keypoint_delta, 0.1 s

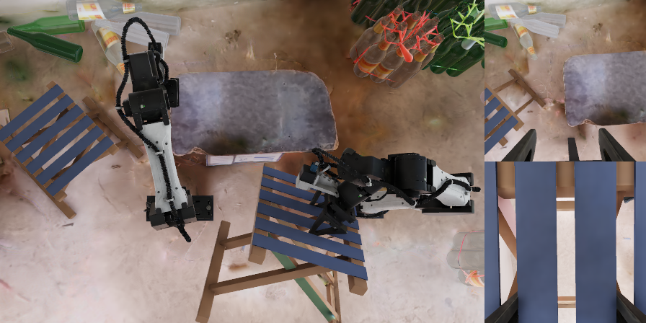R 246 896 57, -60 65 -47, 20 69 70, 83. L -121 974 388, 1 87 50, 100 -1 0, 60. Camera 1290, 9 98 20, 100 -9 0

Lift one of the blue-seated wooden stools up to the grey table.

R488495514505567568503490522 L500500500496500500505500500
